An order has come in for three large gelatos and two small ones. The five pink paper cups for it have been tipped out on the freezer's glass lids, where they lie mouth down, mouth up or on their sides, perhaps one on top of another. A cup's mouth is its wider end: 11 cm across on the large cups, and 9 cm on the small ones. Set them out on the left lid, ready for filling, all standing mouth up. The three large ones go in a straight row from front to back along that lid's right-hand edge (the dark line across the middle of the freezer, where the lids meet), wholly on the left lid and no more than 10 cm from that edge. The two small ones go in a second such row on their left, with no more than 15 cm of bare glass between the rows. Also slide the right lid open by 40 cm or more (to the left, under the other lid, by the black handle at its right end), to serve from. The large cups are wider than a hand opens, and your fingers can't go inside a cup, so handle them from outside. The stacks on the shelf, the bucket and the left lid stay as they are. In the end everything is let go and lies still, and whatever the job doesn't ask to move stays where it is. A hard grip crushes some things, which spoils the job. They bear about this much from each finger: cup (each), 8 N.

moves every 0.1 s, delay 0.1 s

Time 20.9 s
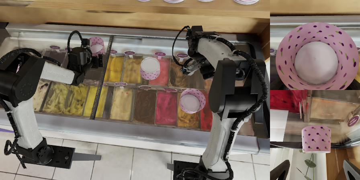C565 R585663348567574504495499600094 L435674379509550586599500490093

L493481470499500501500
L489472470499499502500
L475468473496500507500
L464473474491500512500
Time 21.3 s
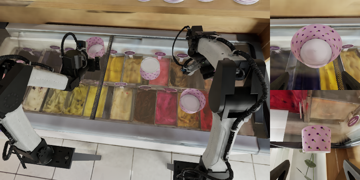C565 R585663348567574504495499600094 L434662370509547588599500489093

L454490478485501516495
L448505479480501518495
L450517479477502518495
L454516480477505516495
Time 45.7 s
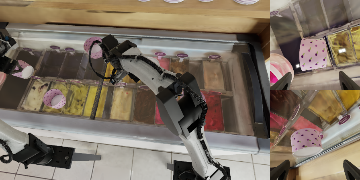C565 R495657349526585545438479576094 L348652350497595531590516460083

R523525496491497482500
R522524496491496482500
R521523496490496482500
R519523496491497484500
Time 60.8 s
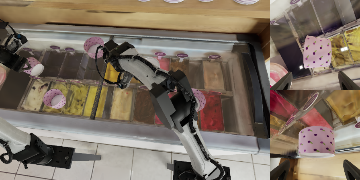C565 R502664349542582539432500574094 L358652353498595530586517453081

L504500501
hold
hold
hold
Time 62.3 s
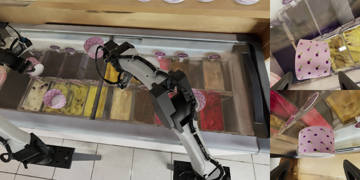C565 R502664349542582539432500574094 L359659354501596529585514449081

L500514505
L500512506
L500509505
L501507504
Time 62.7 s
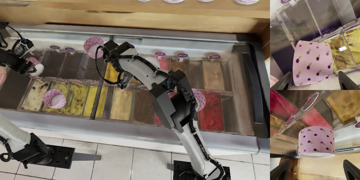C565 R502664349542582539432500574094 L359662355501596529585514449081

L501506504
L501506503
L501506503
L501506502
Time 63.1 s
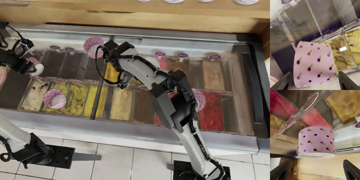C565 R502664349542582539432500574094 L359663355501595530585515449081

L501504502
L501502502
hold
hold
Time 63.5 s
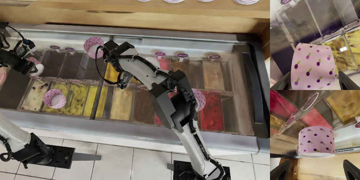C565 R502664349542582539432500574094 L359664356501595530585516449081

hold
hold
L500500499500500500471
L500500499500500500471
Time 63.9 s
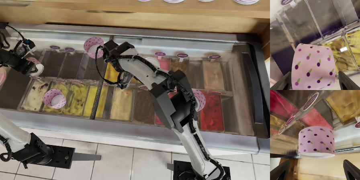C565 R502664349542582539432500574094 L359664356501595530585516449068

L500500499500500500485
hold
hold
hold
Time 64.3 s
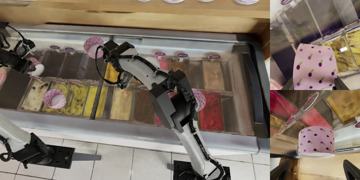C565 R502664349542582539432500574094 L359664356501595531585516449054

L500497499
L500495499
L500487499
L500480499
L500473499
L499466500
L499467501
L499470501
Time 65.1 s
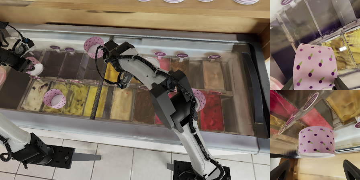C565 R502664349542582539432500574094 L359661356501596529585515449055

L500475500
L499477500
L499477501
L498477502
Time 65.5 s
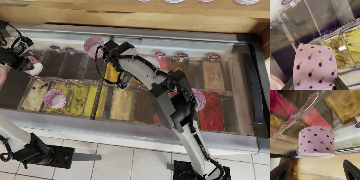C565 R502664349542582539432500574094 L360660356502596528585513449055

L498477502503500501500
L498477503503500501500
L498480502503500501500
L499485500
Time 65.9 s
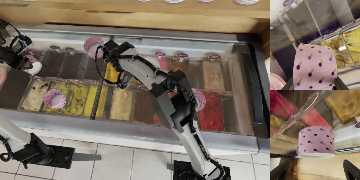C565 R502664349542582539432500574094 L359656357501596529585515449055

L500492499
L500497500
hold
hold
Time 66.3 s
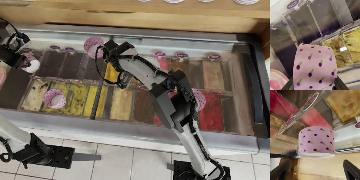C565 R502664349542582539432500574094 L359654356501595530585515449055

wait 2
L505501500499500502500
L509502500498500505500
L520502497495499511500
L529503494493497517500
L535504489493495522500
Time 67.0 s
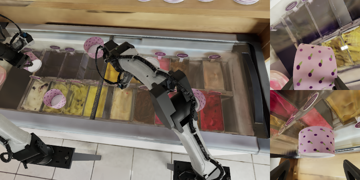C565 R502664349542582539432500574094 L366653357497596528582519445055

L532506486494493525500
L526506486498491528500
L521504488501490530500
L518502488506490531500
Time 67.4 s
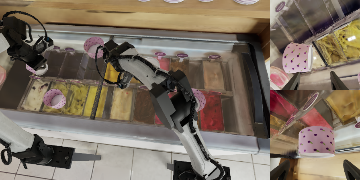C565 R502664349542582539432500574094 L382655352477595522575531442053

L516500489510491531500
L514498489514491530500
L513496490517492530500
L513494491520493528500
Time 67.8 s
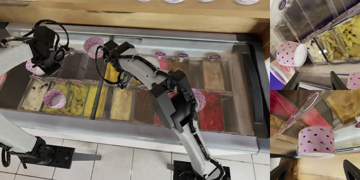C565 R502664349542582539432500574094 L393656347454585527563552443053

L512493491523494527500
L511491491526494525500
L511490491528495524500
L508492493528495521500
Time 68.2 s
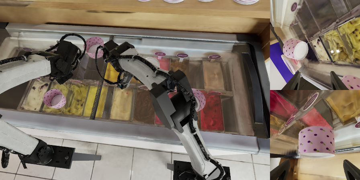C565 R502664349542582539432500574094 L402658342439568540548572451053

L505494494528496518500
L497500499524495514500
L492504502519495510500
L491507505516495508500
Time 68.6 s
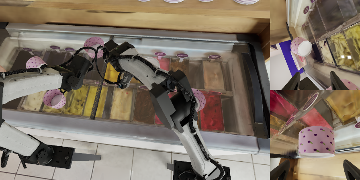C565 R502664349542582539432500574094 L405659340433553551539585464053

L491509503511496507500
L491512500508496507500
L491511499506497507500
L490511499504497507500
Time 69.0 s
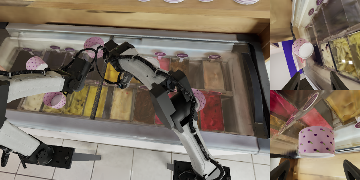C565 R502664349542582539432500574094 L405661342432550554540587470053

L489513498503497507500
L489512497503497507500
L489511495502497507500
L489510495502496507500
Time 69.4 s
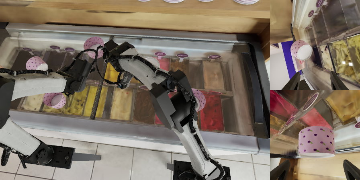C565 R502664349542582539432500574094 L405663343433549556539587471053

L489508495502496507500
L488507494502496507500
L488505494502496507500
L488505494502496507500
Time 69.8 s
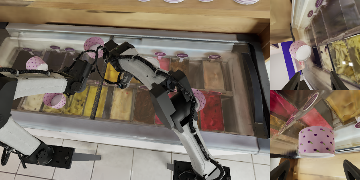C565 R502664349542582539432500574094 L405664343433549556540587471053

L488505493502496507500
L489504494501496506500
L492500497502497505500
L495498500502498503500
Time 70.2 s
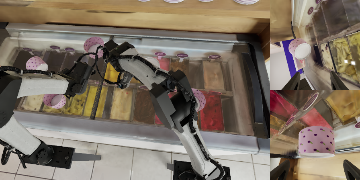C565 R502664349542582539432500574094 L403665342429545554535589472053

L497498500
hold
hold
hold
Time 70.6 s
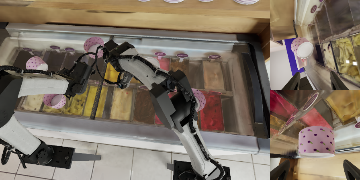C565 R502664349542582539432500574094 L402665342428543554534590474053

hold
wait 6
L499501500500499497540
L497500501499497495540
L492499503499493489521
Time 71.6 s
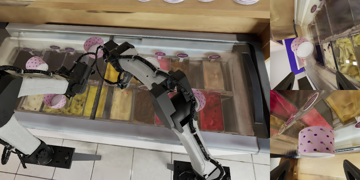C565 R502664349542582539432500574094 L401665342427543553535590475092

L490497506498491484500
L490494509498488480500
L492492510499487478500
L493491507499486477500
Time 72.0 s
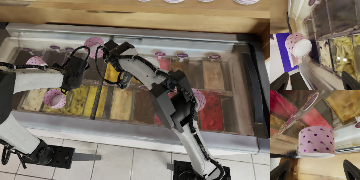C565 R502664349542582539432500574094 L396665344428554543551584480093

L493493505498485476500
L492493503497484477500
L493494503497484477500
L494496501497483477500
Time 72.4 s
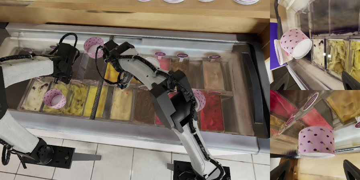C565 R502664349542582539432500574094 L390661348434568532569571492093

L495500499496483478500
L495500498495482478500
L496499499496482478500
L497498499496481478500
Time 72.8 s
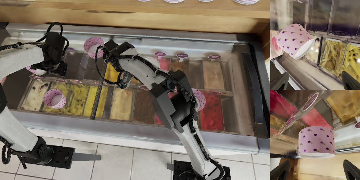C565 R502664349542582539432500574094 L385661350443580520582557507093

L497497499497481478500
L498497499497481479500
L499497498496481479500
L499496498496480479500
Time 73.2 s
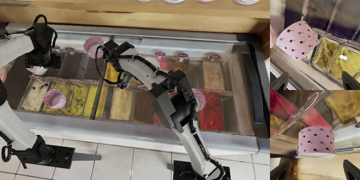C565 R502664349542582539432500574094 L381660353455589509587542525093

L500496498496480479500
L500495497496480479500
L501495496496479479500
L502495496496479479500
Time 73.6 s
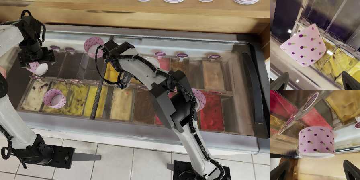C565 R502664349542582539432500574094 L376659355468595501585528544093

L502494497496479479500
L503494497496479479500
L503493497496479479500
L505493496496479480500
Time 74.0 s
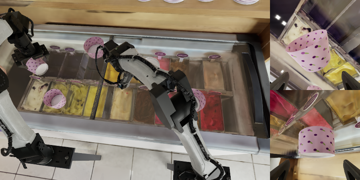C565 R502664349542582539432500574094 L371658357484599496577515562093

L506493495496481481500
L509493494496485483500
L510493494496487484500
L510493496496487484500
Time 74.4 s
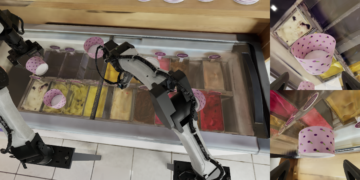C565 R502664349542582539432500574094 L368657358496600494566508575093

L509492497496487485500
L508493496496489486500
L510493494496490487500
L512494493496494489500
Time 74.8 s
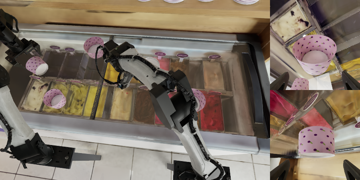C565 R502664349542582539432500574094 L366657359505600493557503582093

L513494493497497491500
L513494494497499492500
L513494495498499493500
L512495495498499493500
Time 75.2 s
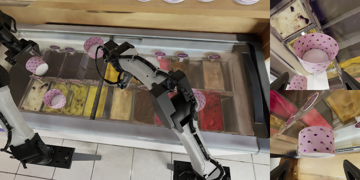C565 R502664349542582539432500574094 L367656359508599492555503584093

L510496496498500495500
L507496497499500496500
L504498499
L502500499
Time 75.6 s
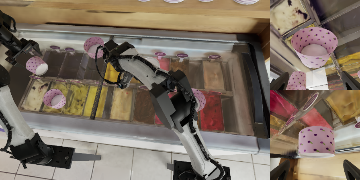C565 R502664349542582539432500574094 L369655358513599491554501584093

hold
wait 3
R504504504
R507508507
R510512511
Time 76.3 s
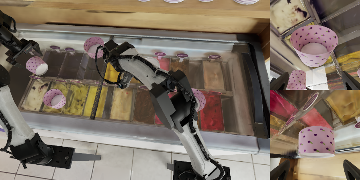C565 R502664349542582539432499573094 L370655357514599490554501584093

R513516513
R513518513
R509517509
R506518507
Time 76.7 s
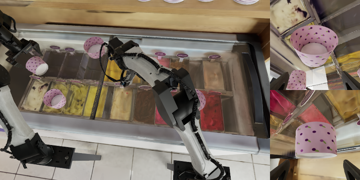C565 R506664353541582540433498574094 L370655357514599490554501584093

R506519505
R507519505498498499500
R508519505
R508517505
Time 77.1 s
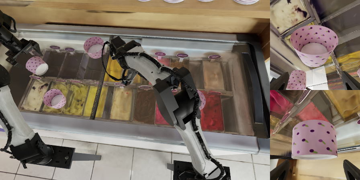C565 R507666354541582540432498573094 L370655357514599490554501584093

R505514505
R505514504
R504514503
R504514502
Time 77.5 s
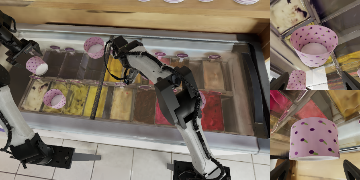C565 R508666356541582541432497573094 L370655357514599490554501584093

R504515501
R503515501
R503515500
R502515500
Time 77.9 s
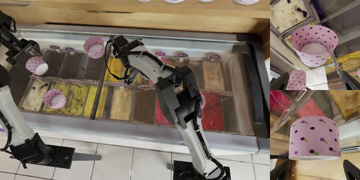C565 R508666356541582541432498573094 L370655357514599490554501584093

R503515499
R503513499
R501509499
R500503500
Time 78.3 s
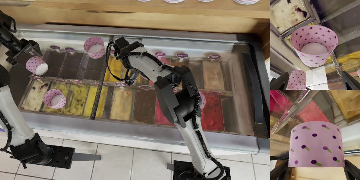C565 R509670356541582539432499573094 L370655357514599490554501584093

hold
hold
hold
hold
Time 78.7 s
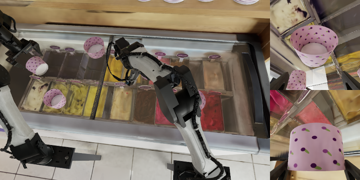C565 R509670356541582539432499573094 L370655357514599490554501584093

R500499500500500500493
R500499500500500500493
hold
hold
hold
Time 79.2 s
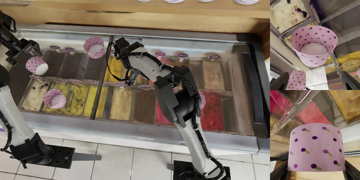C565 R509670356541582539431499573088 L369655358513599491554501584093

hold
R500497500
R500495500
R500489500
R500482500
R500473500
R500464500
R500463500
R502465498
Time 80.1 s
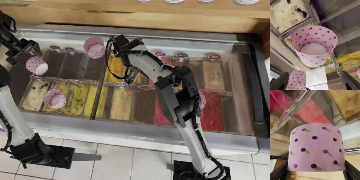C565 R508666357541582540431499573088 L369655358513599491554501584093

R503471496
R503476496
R502479496
R501480498
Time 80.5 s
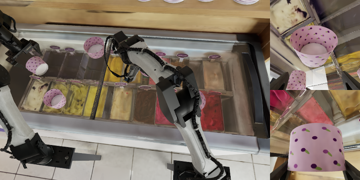C565 R509662356541582538431500573088 L369655358513599491554501584093

R501481499
R501481499
R501481500
R500483500
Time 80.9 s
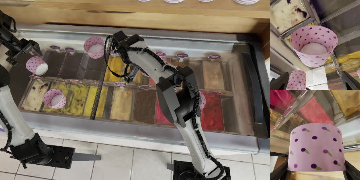C565 R509662356542583538431501573088 L369655358513599491554501584093

R500485500
R500488500
R500490500
R500492501
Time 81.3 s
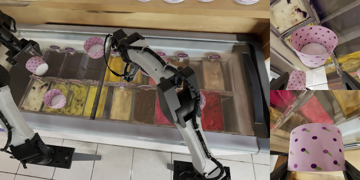C565 R509659356542582538431501573088 L369655358513599491554501584093

R500495501
hold
hold
hold
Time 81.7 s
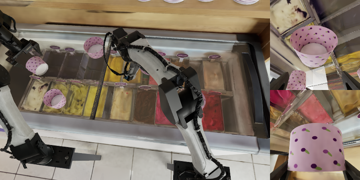C565 R509657356541582539431499573088 L369655358513599491554501584093

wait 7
R497500501501502502500
R493498501503503504500
R486494501506505509500
R479491501509507514500
R471487501512509520500
R466485502514511524500
